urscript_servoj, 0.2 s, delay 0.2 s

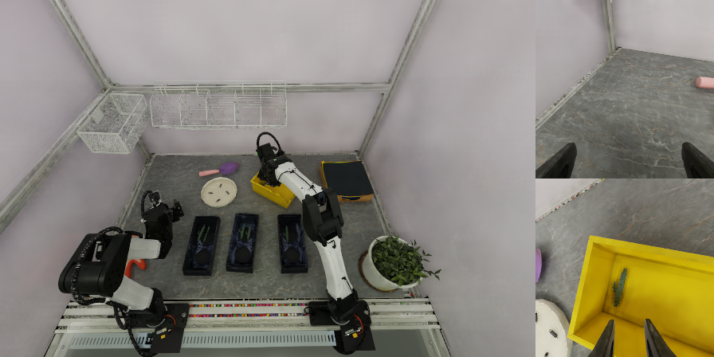R joints 27 129 114 -45 11 47, 512 -80 100, 51 6 -86, -32 -91 -25, 28. L joints -1 89 20 50 -24 -7, 378 361 96, 87 38 -31, 39 -92 -3, 92. Camera -121 -68 877, 63 0 -78, -1 -100 -1
servoj([0.4707, 2.2536, 1.9922, -0.7880, 0.1867, 0.8152]) # right
rq_move(176) # right
servoj([-0.0240, 1.5571, 0.3516, 0.8719, -0.4114, -0.1144]) # left
rq_move(0) # left

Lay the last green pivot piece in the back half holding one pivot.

servoj([0.4692, 2.4461, 2.1279, -0.6928, 0.2288, 0.9061]) # right
